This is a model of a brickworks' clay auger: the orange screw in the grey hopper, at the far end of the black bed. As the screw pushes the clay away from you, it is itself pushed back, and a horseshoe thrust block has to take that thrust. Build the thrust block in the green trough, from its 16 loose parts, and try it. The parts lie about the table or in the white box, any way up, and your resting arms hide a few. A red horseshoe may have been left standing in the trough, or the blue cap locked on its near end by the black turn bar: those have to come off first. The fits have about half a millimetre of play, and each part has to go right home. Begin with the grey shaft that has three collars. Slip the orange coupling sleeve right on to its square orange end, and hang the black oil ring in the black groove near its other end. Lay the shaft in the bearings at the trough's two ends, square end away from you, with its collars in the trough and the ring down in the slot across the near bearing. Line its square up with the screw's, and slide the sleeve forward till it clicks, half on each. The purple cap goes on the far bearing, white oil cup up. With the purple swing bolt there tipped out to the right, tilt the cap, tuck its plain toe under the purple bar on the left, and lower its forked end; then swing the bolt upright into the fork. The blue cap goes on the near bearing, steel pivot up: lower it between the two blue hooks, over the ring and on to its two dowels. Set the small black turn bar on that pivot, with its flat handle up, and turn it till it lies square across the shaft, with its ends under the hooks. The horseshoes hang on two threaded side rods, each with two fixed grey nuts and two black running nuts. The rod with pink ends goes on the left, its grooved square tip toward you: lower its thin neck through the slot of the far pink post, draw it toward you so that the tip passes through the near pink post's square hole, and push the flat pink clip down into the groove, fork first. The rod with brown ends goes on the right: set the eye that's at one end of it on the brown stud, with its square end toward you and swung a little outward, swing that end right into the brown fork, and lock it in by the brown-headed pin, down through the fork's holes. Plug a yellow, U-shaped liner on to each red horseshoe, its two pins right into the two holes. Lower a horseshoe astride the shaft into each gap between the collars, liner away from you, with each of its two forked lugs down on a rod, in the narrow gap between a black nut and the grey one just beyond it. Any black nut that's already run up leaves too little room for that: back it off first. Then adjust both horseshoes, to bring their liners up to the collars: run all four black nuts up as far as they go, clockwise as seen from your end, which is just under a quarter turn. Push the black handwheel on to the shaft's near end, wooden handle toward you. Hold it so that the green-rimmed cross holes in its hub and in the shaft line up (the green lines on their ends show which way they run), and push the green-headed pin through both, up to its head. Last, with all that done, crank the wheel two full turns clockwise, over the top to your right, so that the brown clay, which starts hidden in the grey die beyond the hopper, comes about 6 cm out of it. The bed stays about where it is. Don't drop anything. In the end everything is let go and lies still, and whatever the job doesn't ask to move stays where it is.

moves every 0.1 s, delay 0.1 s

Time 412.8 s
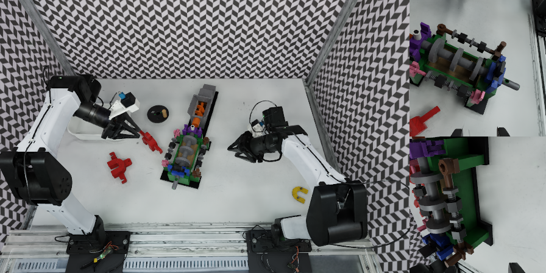C559 R521691350426565518561576477036 L447661352579561491510473404024

R479500512515496531500 L500498491495500500500
R476498511515495529500 L500499491494500500500
R475496509515495527500 L500499492494500500500
R476493508515495524500 L500499492494500500500
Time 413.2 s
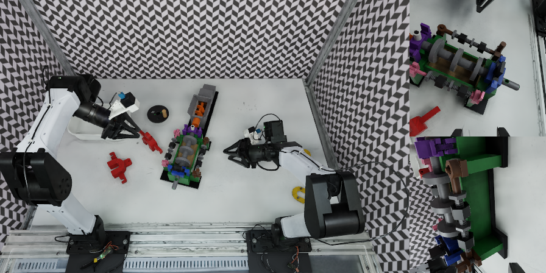C559 R517698352414546522543588480036 L447661352579561491510474404024

R477491507515495522500 L500500492494500500500
R478490506514495520500 L500500492494500500500
R479490504514495518500 L500499492494500500500
R480490505514497516500 L500499492494500500500
